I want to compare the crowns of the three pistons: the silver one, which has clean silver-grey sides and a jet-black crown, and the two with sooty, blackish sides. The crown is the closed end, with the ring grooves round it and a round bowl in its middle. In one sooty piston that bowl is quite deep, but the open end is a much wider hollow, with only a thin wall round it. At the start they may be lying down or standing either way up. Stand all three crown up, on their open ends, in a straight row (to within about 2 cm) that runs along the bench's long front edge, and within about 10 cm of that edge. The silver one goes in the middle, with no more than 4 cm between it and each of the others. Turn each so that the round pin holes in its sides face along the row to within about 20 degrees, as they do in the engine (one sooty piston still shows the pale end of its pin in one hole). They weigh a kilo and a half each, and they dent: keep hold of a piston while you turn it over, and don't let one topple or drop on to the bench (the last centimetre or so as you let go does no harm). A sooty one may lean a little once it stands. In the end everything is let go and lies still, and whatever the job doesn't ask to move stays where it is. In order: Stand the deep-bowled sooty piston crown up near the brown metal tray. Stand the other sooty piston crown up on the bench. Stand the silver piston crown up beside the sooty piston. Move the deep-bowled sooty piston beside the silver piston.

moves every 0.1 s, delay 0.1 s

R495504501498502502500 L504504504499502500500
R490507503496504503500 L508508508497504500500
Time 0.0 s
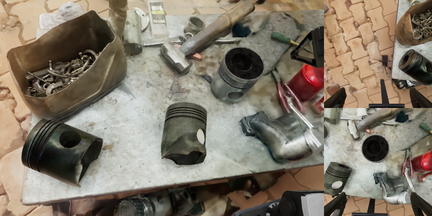C560 R585579333487587548596498529094 L412581285487588546596500527093

R480515505492507506487 L515515514494508499500
R471521506489510508487 L521520520492511499500
R466525505487514509480 L526525522490513499500
R464526504486516508487 L528527521489514500500
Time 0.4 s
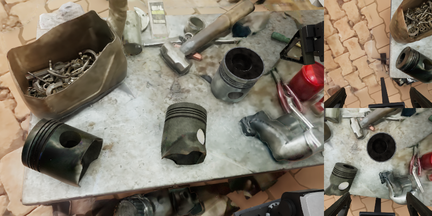C560 R579583334485590541597505525078 L418585290492591542598500518093

R470521504488516507493 L524523517491512501500
R470522503488518506487 L525523514491511502494
R469523501488519505487 L527523513491512502494
R468522499489518504493 L527522512491512502500
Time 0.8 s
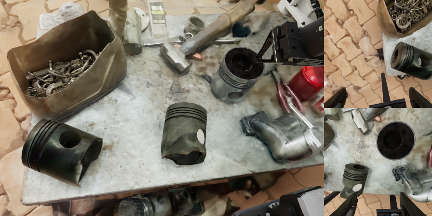C560 R568590335483594530598514512060 L427593296498594533600501502089

R468524496489518503486 L528524511491512502500
R468525495489519502486 L528525508490512503500
R469525494489519501493 L529524506491512503500
R468526492489519499486 L529525505491512504500
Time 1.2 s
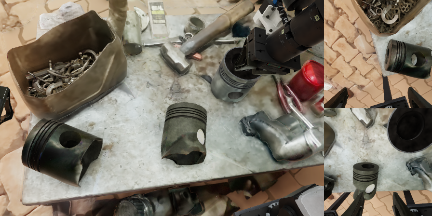C560 R557597333484597520598517497043 L437600300501597525599502488088

R469527489489520498486 L529526503491512504500
R469527486490520497493 L529526502491512505500
R471528484490520496486 L523528502492510504500
R472528482491520495486 L517529501493507504500
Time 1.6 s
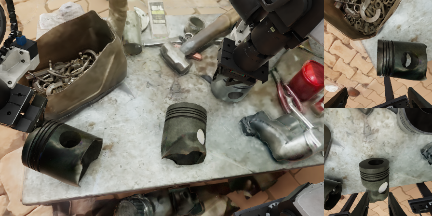C560 R545605329487599511597515480027 L447608302501599517596504474088

R473528482492520494492 L512529500494506503500
R482521487494516495500 L507520500496504503500
R486518488496515494491 L504516500498503502500
R490516488496514494492 L502512500
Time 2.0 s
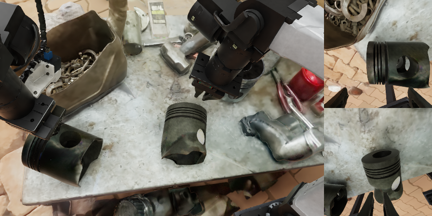C560 R536612324492600504594509466014 L452616303499599512595504468088

R491517487497513494500 L502512499
R491517487496510494500 L502510499
R494515489497509494500 L502509498
R498510494498507495500 L501507497498501501500
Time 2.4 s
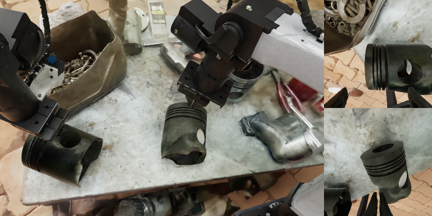C560 R532616321495600502590505456006 L452619304499599512594505467088

R499508494499506495494 L500504497497501501500
R500508494499505495494 L500502497497501501500
R499509493498504494500 L500502496497501501500
R499510493498504494500 L500502497498501501500
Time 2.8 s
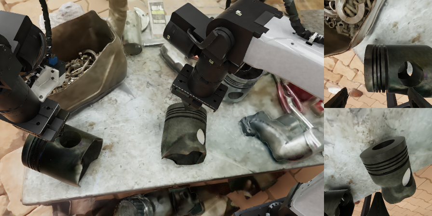C560 R530618319496600501588504452000 L452620304499599512594505467088

R499510493498504494500 L500501496
R500508494499504495500 L500501497
R501505496500503496500 L500501497
R503504497500502496500 L500501498
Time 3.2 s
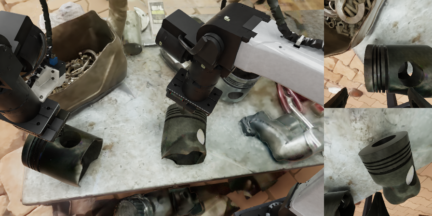C560 R528620318498600500586502449000 L452620304499599512594505467088

R504504498500501496500
R505504497499501495500
R505504497499501495500
R505504497499500496500
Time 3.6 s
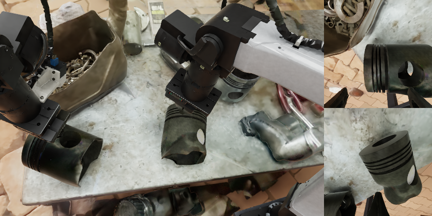C560 R528620318498600500585502448000 L452620303499599512594505466088

R505502497499500497500
R504500498
R503500498
R502500498
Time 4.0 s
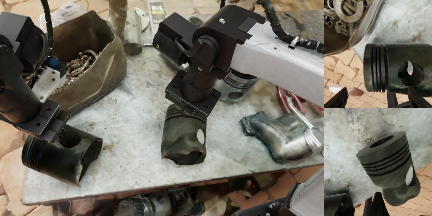C560 R528621318501600500585499448000 L452620303499599511594505466088

hold
hold
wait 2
R500508501 L501507500
R500516501 L501515500501500500500
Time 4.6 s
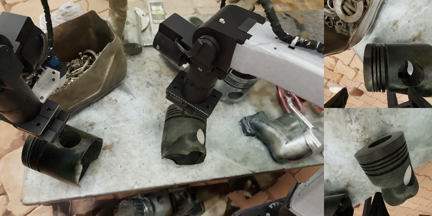C560 R529621317502600499585498448000 L452620303499599511594505466088

R499518502 L501522501
R496514505 L500522504504500499500
R494508507503500503500 L500512508505500499500
R494506506503500503500 L500510509505500499500
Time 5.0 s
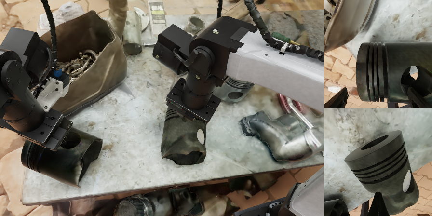C560 R530626316504600497585495448000 L452627301498600509594505466088

R495505506502500503500 L500507509505500499500
R495505505 L500509508504499499500
R495503505 L500507506503499500500
R496503505 L500506506503499500500
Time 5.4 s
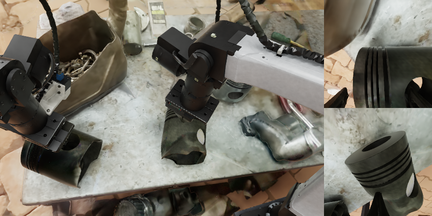C560 R530628317503600498585496448000 L452630302499599511594505466088

R496504504 L500508506
R496505504 L500510505
R497505504 L500511505
R497505504 L499508504
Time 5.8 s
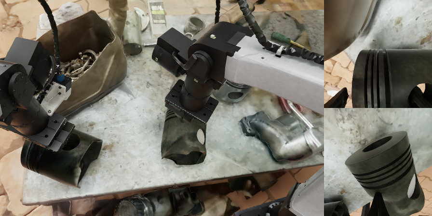C560 R530628317503600498585497448000 L452632303498599512594506466088

R498505503 L499505503
R498505503 L499503502
R498505502 L499503501501499499460
R499505502 L499503501500499500460
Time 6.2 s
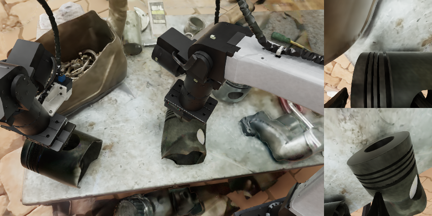C560 R529628317502600499585498448000 L452633304499599513594506466078

R499505502 L499502501500499500460
R499505502 L499502501500499500460
R499504502 L498502500500500500460
R500504501 L498502500500500500460
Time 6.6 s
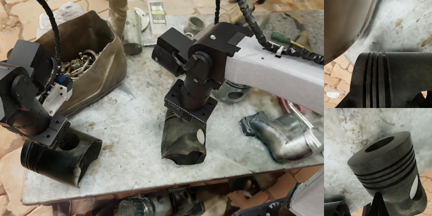C560 R529628317502600499585498448000 L453634304499599513594505466061

R500504501 L499502500
R500504501
R500504501
R501504501
R501504500
R501504500
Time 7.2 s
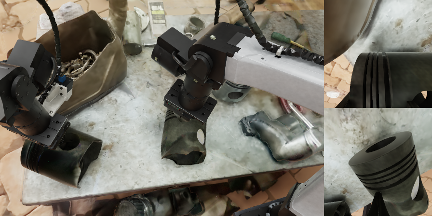C560 R529629317501600500585499448000 L453634304499599513594505466061

R501504500
R501504500
R507504499 L501493499
R513503499 L503485498
R519503498 L506472498502502501490
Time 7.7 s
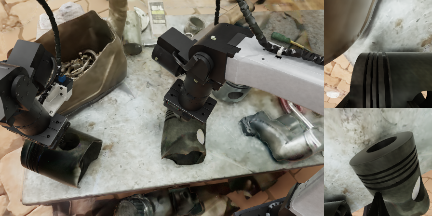C560 R528629318500600500585500448000 L453634304499599513594505466061

R525503496 L509458500505503501490
R529503495497500496500 L516452501510508503490
R531504495497500496500 L522446506517512503490
R529504495497499496500 L527444513525515503490
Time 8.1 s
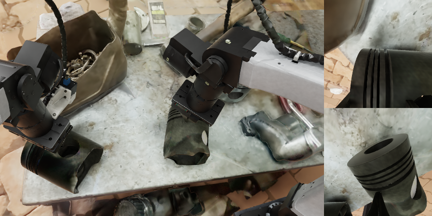C560 R533628317498600502585503448000 L455632301496599509592507461060

R531505495497499496500 L527440517530516503490
R531505495497499495500 L526438519533517502490
R530505495497499496500 L524436522535517502490
R529505494498499496500 L524435527537517502490
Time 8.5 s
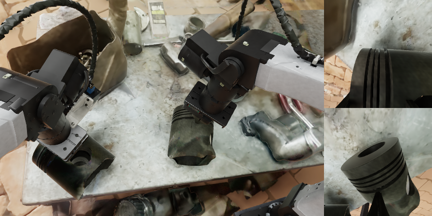C560 R539628316497600501585503447000 L463629300494598520583516446060

R530506494498499496500 L525432531539517501490
R523506495498498496500 L519435532536511499490
R514505497498498496500 L513437533532506497490
R514504497498498497500 L515432536535506496490
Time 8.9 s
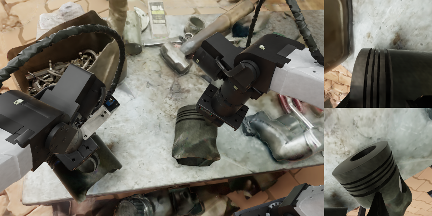C560 R546628316498600501585502447000 L470627299495595531571525434060

R513504497498499497500 L512433535533504496490
R513504497498499497500 L511434534532503495490
R509503498498499497500 L510433533530501493490
R508503497498499497500 L508434533529499493490
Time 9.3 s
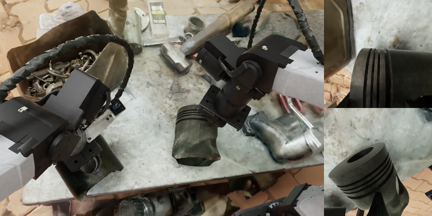C560 R547629315499600501585501448000 L471627300495593535566529431060

R508503497498499497500 L507434533529499493490
R508503498498499497500 L507434532529499493490
R514503497498499497500 L515431534534504494490
R514503497498500497500 L525433537537509495490
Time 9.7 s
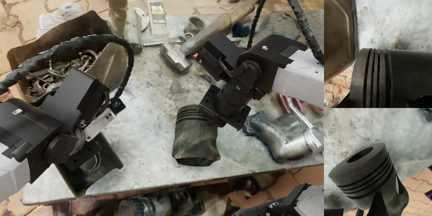C560 R547629315499600501585501448000 L471623301495591541565533432060

R512503497 L533440539538514495490
R507501498 L537449540538515495490
R502498500 L536454540538515495490
R501498500 L535452541539514495490
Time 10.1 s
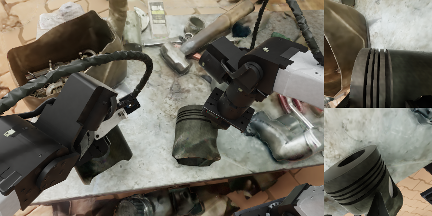C560 R551630314502600499585498447000 L478616305503581559554548431060

R500496502 L535443544542514494490
R500496502 L529436543539509491490
R500496502 L524432541535504488490
R499496501 L518431537531500486490
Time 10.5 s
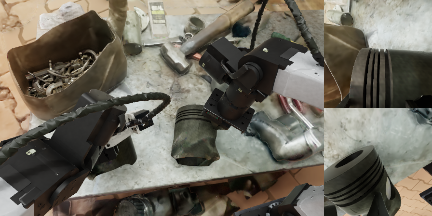C560 R551630314502600499585497448000 L484619307509575566540558429060

R499497501 L515435533529499486490
R499497501 L522433535533503487490
R498497501 L522434534533503486490
R498497501 L521435533531502485490
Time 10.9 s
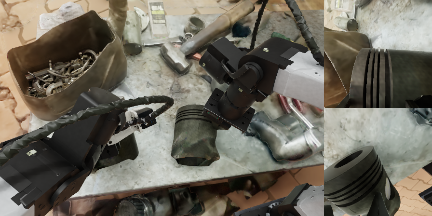C560 R551630314503600498585497448000 L485618310510571570537563431060

R499497501 L527431534535505485490
R499498500 L525433531533504485490
L523435529531503485490
L520435527528502484490
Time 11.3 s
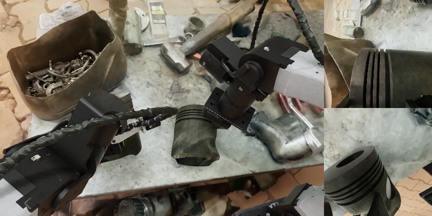C560 R551630315502600499585497448000 L488616312514565575532568434060

L525431531533505484490
L524432531532504484490
L523432529531504483490
L521432528529502483490
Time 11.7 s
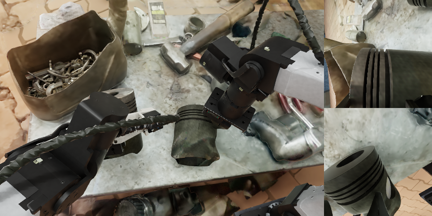C560 R551630315502600499585498448000 L489616313516562577529572436060

L520434526527501482490
L527430529533506483490
L527431529532506483490
L526432528531505483490
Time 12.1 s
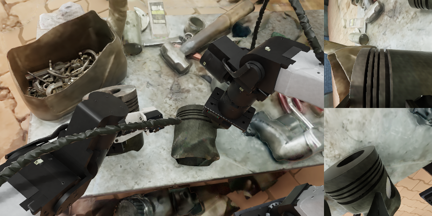C560 R551630315502600499585498448000 L490615314518559579527574439060

L523434526528503482490
L529433529533507483490
L528436528531507483490
L534433532536511484490
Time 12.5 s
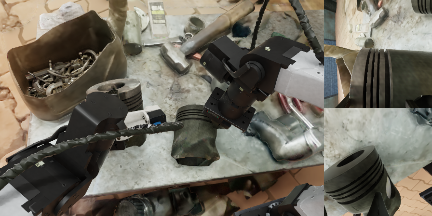C560 R551630314502600499585498448000 L492612316520553582524579443060

L532433529534510483490
L529433526532509482490
L524432522529506481490
L521431521527505481490
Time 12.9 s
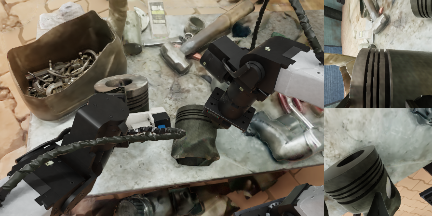C560 R551630314502600499585498448000 L495613318525548584519582447060

L520431521527504480490
L520432520526504480490
L519432520526503480490
L524432527532507483490
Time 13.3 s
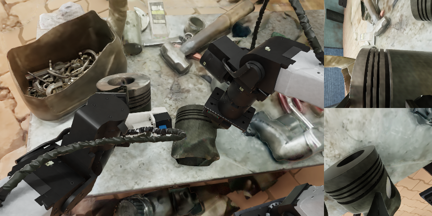C560 R551630314502600499585498448000 L496612319527546584519583448060

L522435526531506484490
L526435531536510486490
L526436535539512488490
L521435531537509487490
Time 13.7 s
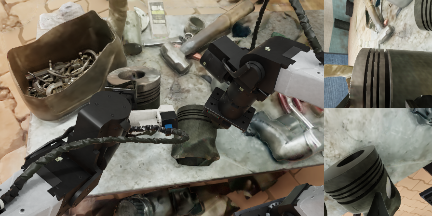C560 R551630314502600499585498448000 L501612323535539585516587454060

L515432523533506486490
L511425513530504484490
L510420511529503483490
L509420511529502482490
